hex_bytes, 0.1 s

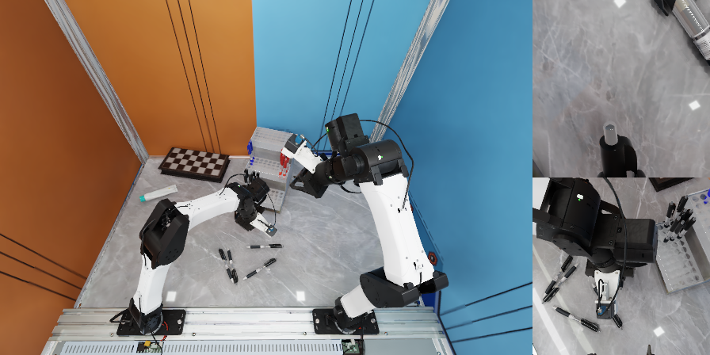R 81 481 390, -57 74 36, 56 3 83, 27. L -45 822 454, 17 98 12, -62 20 -76, 15. Camera 878, 0 76 65, 100 0 0

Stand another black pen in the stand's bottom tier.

800800800800800800B6082E6FE7279038EE675FFF
